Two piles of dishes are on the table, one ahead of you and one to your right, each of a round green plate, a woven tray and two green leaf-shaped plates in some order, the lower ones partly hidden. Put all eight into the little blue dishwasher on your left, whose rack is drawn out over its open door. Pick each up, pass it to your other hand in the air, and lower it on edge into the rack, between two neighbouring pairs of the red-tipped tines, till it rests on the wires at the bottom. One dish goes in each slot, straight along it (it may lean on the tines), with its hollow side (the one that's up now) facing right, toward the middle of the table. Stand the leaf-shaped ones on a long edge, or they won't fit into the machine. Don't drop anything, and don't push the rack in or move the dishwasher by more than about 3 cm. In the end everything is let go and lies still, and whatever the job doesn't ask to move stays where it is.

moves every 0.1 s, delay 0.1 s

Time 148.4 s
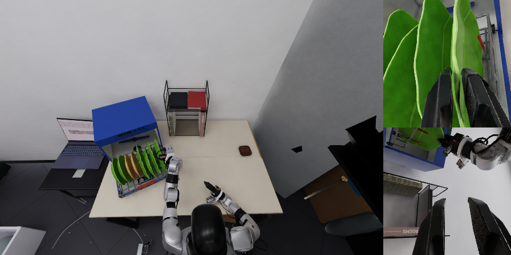C549 R521733339420464548503418443023e579731279 L450716376433547557574547548018e474701310

L503491502502501503500
L508484500503501503500
L514477498503501502500
L522467493503502502500
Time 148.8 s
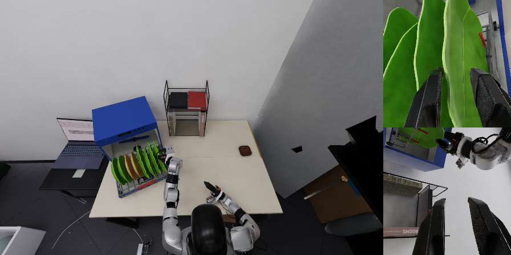C549 R521733339420464548503418443023e579731279 L450716375432547556573548549027e475701310

L528460490503502501500
L528459489503502502500
L525462488502502502500
L519470490502501502500
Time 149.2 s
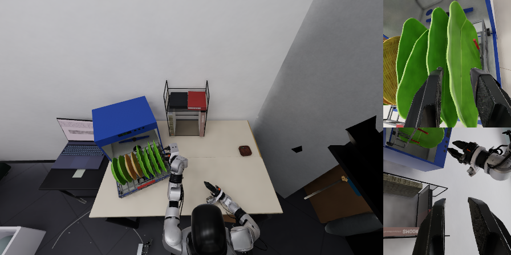C549 R521733339420464548503418443023e579731279 L458706372432546557573548549027e480698311

L516475493502502502500
L509483497502501502500
L507487499502502502500
L505489501503502502500
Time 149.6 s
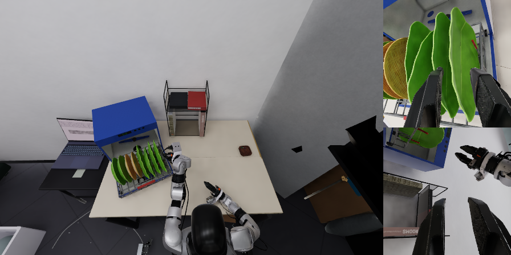C549 R521733339420464548503418443023e579731279 L462701369432546557573548548027e483696311

L506489501503502502500
L506489501503502502500
L506490501503501502500
L506490501503502503500
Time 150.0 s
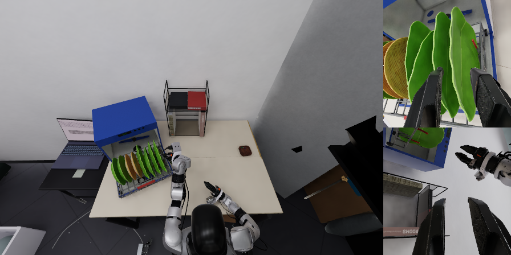C549 R521733339420464548503418443023e579731279 L462701369432547557573548548027e483696311

L506490502503502503500
L505490502503502502500
L505490501503501502500
L505490501503501502500
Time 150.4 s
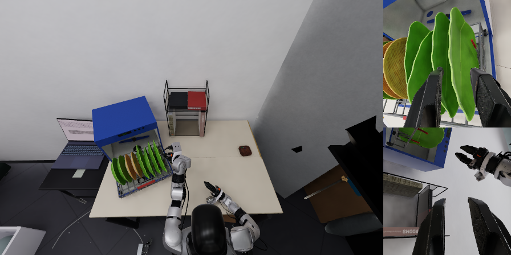C549 R521733339420464548503418443023e579731279 L462701369433547557574547548027e483696311

L505490501503501503500
L505490501503501503500
L505490501503501502500
L505490501502501502500
L505490501502502502500
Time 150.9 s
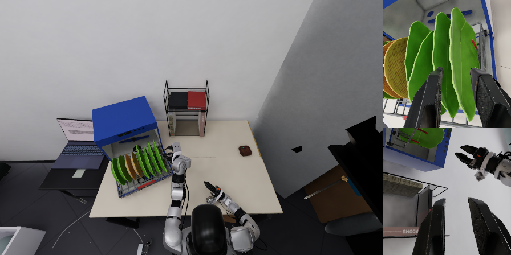C549 R521733339420464548503418443023e579731279 L462701369432547557573547548027e483696311

L505490501503502503500
L505490501503502503500
L505490502503501502500
L506490502503501502500
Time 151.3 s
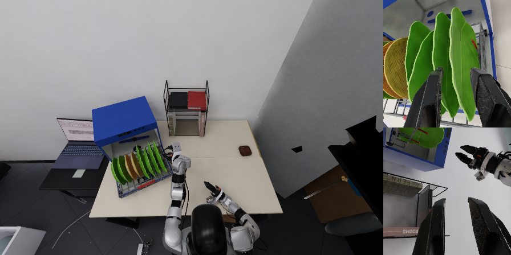C549 R521733339420464548503418443023e579731279 L462701369432547557574548548027e483696311

L505490501503501502500
L505489501503501503500
L505489501503502503500
L505490501503502503500
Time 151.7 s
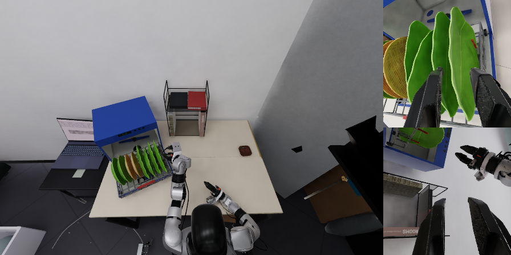C549 R521733339420464548503418443023e579731279 L462701369432547557574547549027e483696311

done
